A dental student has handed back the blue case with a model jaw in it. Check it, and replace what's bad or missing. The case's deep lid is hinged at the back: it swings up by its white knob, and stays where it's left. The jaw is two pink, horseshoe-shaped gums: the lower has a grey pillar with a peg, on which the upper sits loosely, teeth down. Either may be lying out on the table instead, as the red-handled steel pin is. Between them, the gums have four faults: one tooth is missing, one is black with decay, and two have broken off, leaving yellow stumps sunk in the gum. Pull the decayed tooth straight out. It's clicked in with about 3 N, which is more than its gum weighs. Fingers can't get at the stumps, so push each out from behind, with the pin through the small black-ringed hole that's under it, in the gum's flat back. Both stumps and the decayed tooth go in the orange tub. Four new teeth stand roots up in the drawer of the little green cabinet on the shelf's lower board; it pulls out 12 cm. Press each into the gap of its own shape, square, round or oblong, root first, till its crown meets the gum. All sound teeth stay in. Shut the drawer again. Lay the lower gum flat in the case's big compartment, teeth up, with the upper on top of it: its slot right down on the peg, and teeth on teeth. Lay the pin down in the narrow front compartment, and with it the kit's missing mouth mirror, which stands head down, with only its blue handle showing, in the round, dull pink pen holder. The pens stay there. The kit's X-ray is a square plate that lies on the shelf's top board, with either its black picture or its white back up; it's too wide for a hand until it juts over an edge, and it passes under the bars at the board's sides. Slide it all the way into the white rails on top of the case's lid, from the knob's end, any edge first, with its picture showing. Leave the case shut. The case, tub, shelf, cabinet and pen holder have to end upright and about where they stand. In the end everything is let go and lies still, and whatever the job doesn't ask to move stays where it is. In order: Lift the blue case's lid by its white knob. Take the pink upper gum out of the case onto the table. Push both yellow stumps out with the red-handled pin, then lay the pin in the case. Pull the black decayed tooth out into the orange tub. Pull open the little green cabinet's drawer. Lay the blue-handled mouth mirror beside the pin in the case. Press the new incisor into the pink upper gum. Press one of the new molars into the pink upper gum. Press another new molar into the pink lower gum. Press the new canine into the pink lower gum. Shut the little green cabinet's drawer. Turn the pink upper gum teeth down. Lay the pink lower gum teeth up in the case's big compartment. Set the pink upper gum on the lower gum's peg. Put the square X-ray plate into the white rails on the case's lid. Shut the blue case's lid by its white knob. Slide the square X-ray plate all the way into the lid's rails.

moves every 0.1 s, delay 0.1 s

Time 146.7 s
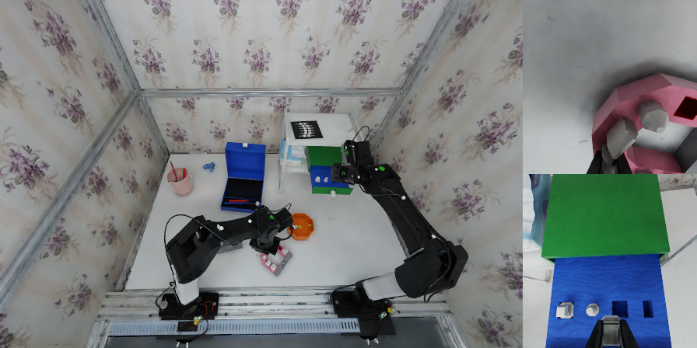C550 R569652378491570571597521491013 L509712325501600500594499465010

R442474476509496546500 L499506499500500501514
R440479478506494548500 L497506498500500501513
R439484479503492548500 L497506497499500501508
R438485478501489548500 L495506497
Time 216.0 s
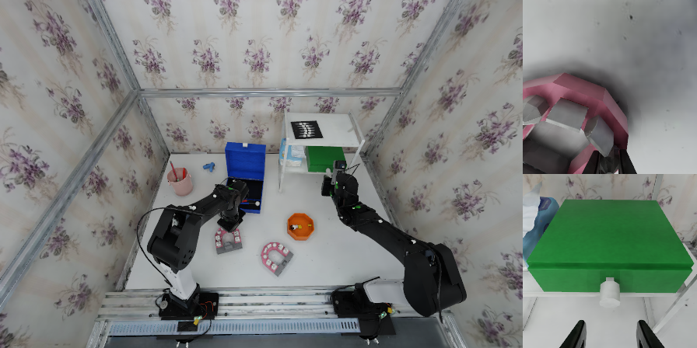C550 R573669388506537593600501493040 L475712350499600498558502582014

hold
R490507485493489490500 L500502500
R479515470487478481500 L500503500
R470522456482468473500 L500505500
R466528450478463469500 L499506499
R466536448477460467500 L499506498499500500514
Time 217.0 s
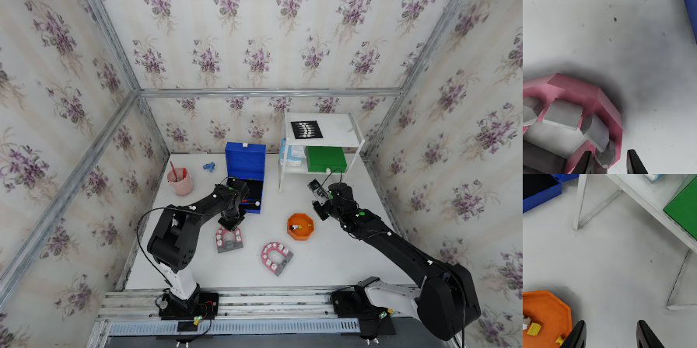C550 R556683360476571566568464564040 L476712351501600501558498582027

R468524443483451474500 L496506492497500502500
R469525442483450475500 L497489493497500502500
R470528442482450476500 L497470495
R471529440482449478500 L497456493499512498500
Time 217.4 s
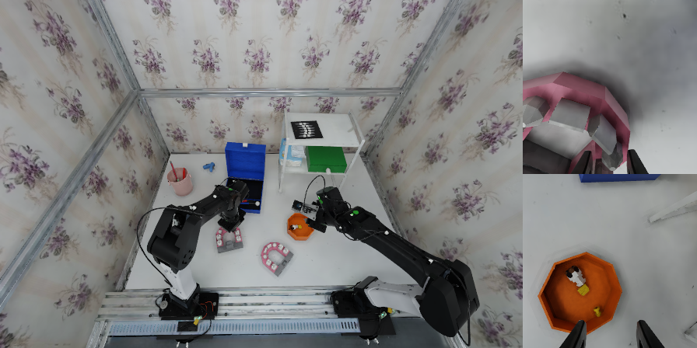C550 R546688347468584545526463589040 L475711350500600498558502582027

R472528440482449480500 L497449492501523494500
R473526439482449483500 L495456483502540491500
R474525439481449485500 L492465479502551490500
R476523441481452488500 L493474477505559489506
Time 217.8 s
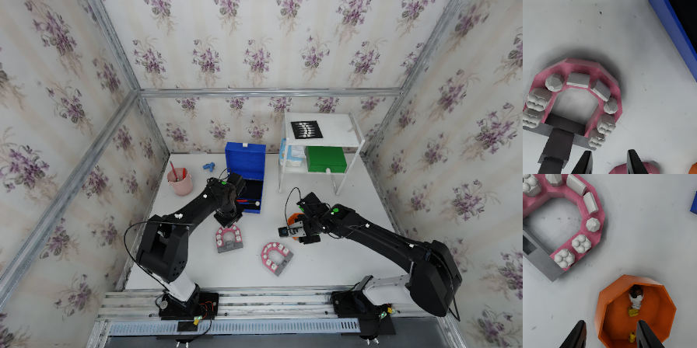C550 R535698329470595511467479592040 L475695347510599503582490556028

R479520445481455490500 L494480476507563489506
R482516449482460492500 L496487475511565489506
R484514452482463493500 L497490477514565488500
R493508464486474494500 L498495479518565488500
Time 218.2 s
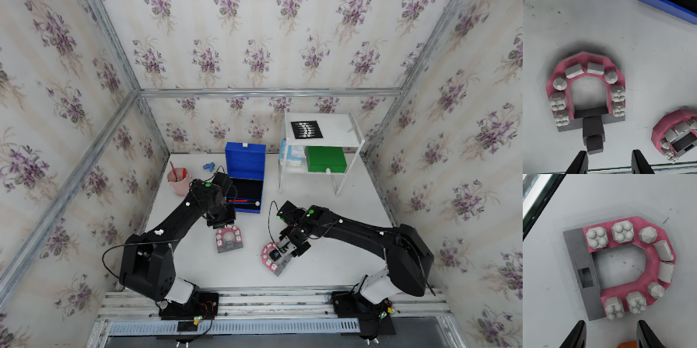C550 R528703318476597490435491575040 L472690341521598504597479507035

R501504476489485496500 L500497481522565488500
R507499485492493496500 L501502483526564488505
R507498488493496497500 L503504486530563488505
R507498489493498496500 L503507490532560489505
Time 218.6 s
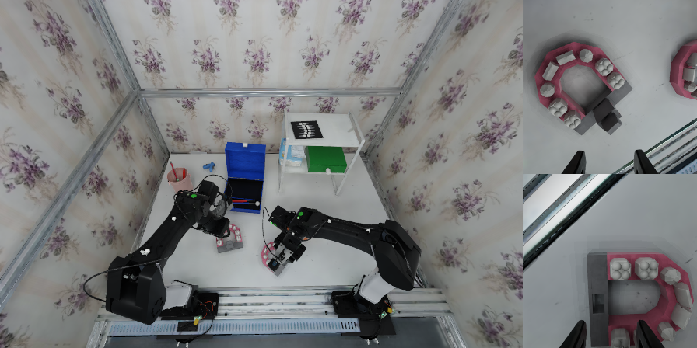C550 R526704315479596484426495567040 L470692331535593506577474442040

R506498490494499496500 L505509492534557490500
R506499491494499496500 L505511494533551491500
R506501493495499497500 L505511496533547491500
R505502495497500498500 L506505501525533493500
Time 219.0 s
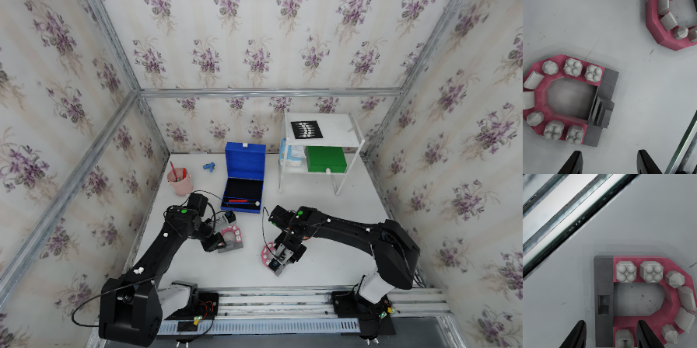C550 R527703313481596480425499566040 L468697327545589510544488411042

R503501497 L507499506517521494500
L508495508510512495500
L507495507506507495500
L506496505504504496500
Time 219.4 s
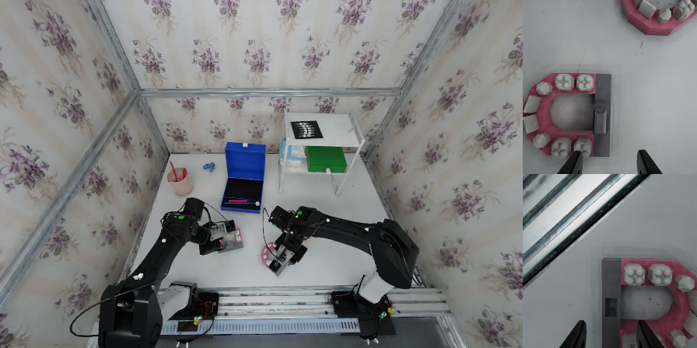C550 R528704312481596478425500566040 L469697327549586513528499404042

L505497504502502496500
L504497503501501497500
L502498502
L501499501
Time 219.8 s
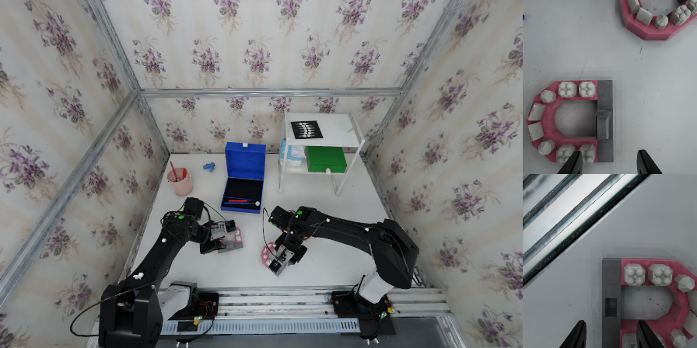C550 R528704312482596478425501566040 L470697328552585513526499403042

hold
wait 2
R499499502
R499507501 L503508505
R498515500502500502500 L506516508
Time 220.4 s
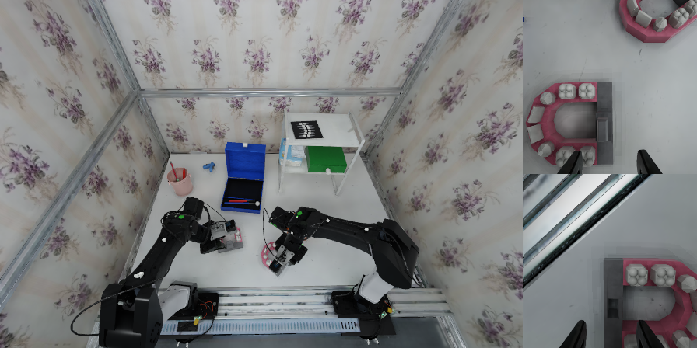C550 R528704312481596478425501566040 L470697328552584514526500403042

R498521499 L507523508
R496521500 L507525504499499500500
R493516501502500503500 L506522502
R493514501 L505518503
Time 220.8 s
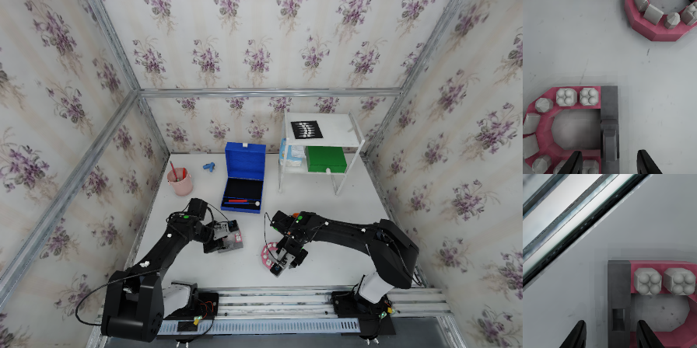C550 R529710311480596479426499567040 L472703330552584513526499403042

R494513500 L504515502
R495512500 L503514501
R496513499 L503513500
R498512499 L502512499
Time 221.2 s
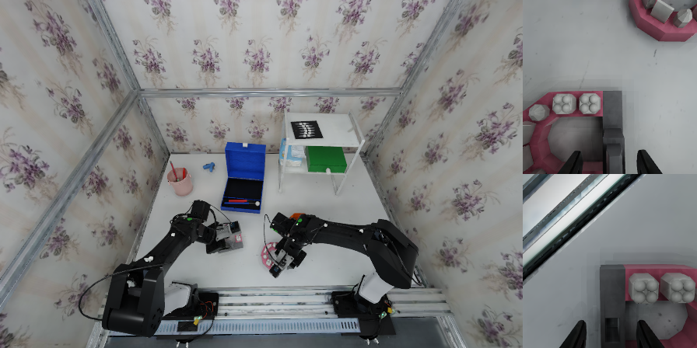C550 R528712312478596481426497567040 L474706331553584514526500403042

R498512498 L501512498
R498512498 L501513498
R498511498 L501512497
R499509498 L500509497
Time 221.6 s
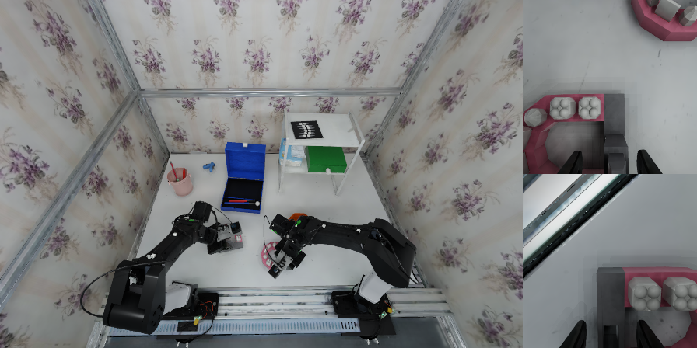C550 R527714312478596481426496567040 L474709331553583514526500403042

R499507498 L499507497
R500506498 L499506497
R500506497 L499506496
R500506497 L499506496
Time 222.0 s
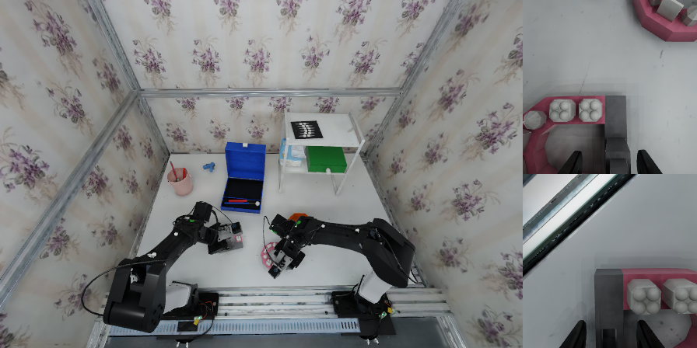C550 R527715312478596481426496567040 L475709332553583515526500404042

R501505498 L498506496
R501503499 L498504498
L498502499
R500500500500500500460 L499501500500500501460
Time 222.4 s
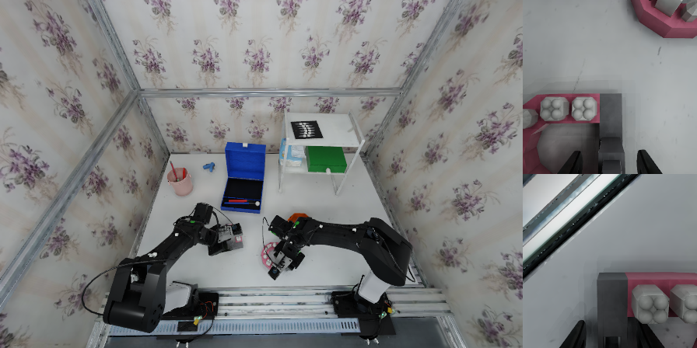C550 R527716311479596480426498567030 L474710331552584514527499404031

R500500500500500500460 L500501500501500500460
R500500500500500499481 L500500500500500500480
R500500500500500499481 L500500500501500500484
R500500500500500499481 L500500500501500500484
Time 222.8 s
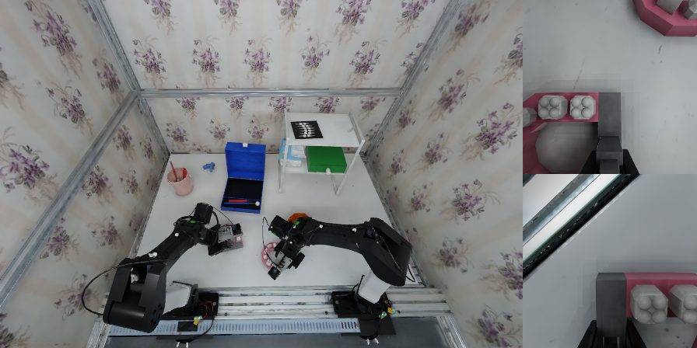C550 R527716311479596480426498567021 L474710331552584514527499404017

L500500500501500500484
hold
hold
hold
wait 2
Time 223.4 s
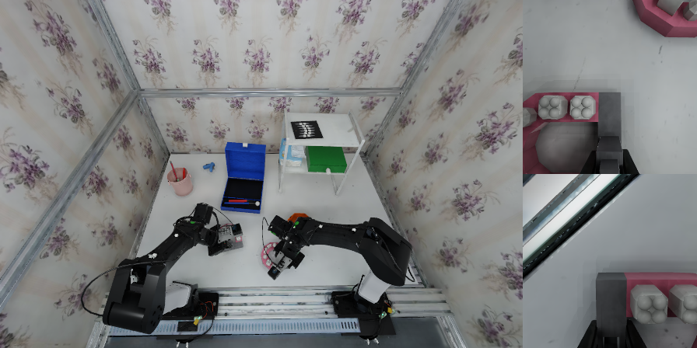C550 R527716311479596480426498567021 L474710331552584514527499404017

hold
hold
R501488500 L500485500
R501476500 L500470500
R501465500 L500454501
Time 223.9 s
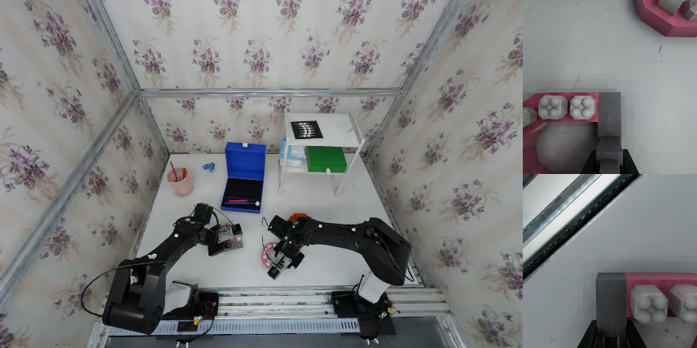C550 R528715310482596478426501567021 L474709329551585513527498404017

R497457503 L502441506
R496452504503500505490 L508447522502492498490
R496449503503500505490 L512461533500484498490
R497461502503500505490 L517477552499472498490
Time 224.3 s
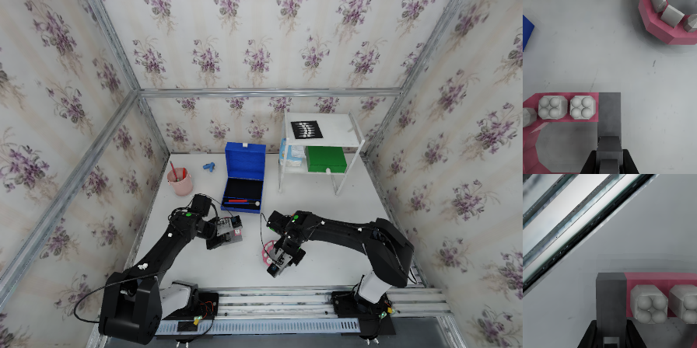C550 R527705311483596478426503567021 L475696334550585517531501405017

R498473502502500504490 L520485571499463498490
R499484501502500504490 L523484589503457498490
R498486503502500505490 L524479600507453497490
R495486505503500506490 L524476605510451497490
